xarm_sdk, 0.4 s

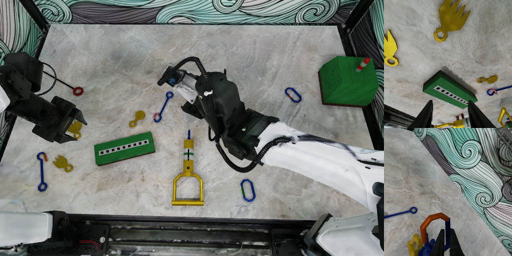R 365 -1 198, 84 39 -37, 54 -60 59, 6. L 264 306 102, 7 -24 -97, 89 -43 17, 44. Camera -2 -18 698, 42 3 -91, 2 -100 -2
right.set_servo_cartesian([364.9, -0.6, 198.2, 122.2, -46.1, 90.8])
right.set_gripper_position(52)
left.set_servo_cartesian([263.6, 305.9, 102.4, 170.0, 10.4, 62.6])
left.set_gripper_position(407)

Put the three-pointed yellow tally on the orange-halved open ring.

right.set_servo_cartesian([364.8, -0.8, 198.1, 122.2, -46.1, 90.7])
right.set_gripper_position(0)
left.set_servo_cartesian([232.6, 361.6, 77.0, 176.4, 2.7, 59.7])
left.set_gripper_position(419)
